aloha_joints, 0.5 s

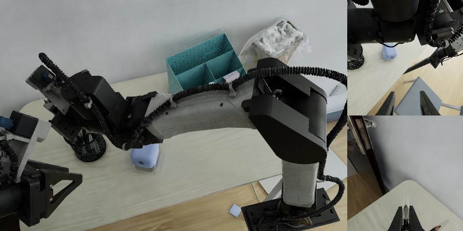R joints 62 108 73 14 12 1, 295 166 200, 61 70 -36, 77 -64 6, 9. L joints -59 34 51 -54 5 -27, 97 122 264, 34 -73 -59, -65 -64 41, 34. Camera -119 1 739, 52 -13 -85, -23 -97 1
[-1.029, 0.595, 0.895, -0.941, 0.085, -0.476, 0.36, 1.078, 1.893, 1.270, 0.245, 0.205, 0.019, 0.10]

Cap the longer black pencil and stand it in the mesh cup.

[-1.029, 0.595, 0.895, -0.940, 0.085, -0.476, 0.36, 1.080, 1.952, 1.192, 0.415, 0.210, 0.034, 0.03]
